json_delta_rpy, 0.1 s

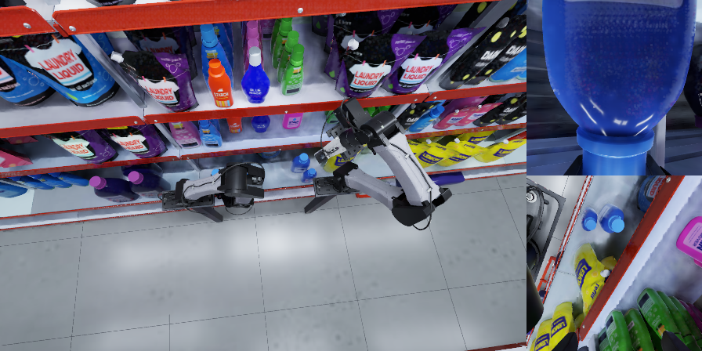R 105 -261 521, 27 7 -96, 83 48 27, 65. L 125 211 230, 80 37 -47, -44 90 -4, 41. Camera -215 23 1288, 28 -2 -96, -9 -100 0

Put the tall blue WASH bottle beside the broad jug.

{"left": {"position": {"x": 0.0, "y": 0.4, "z": 0.2}, "rotation": {"roll": 0.3, "pitch": 0.0, "yaw": -0.1}, "grip": 0.00}}
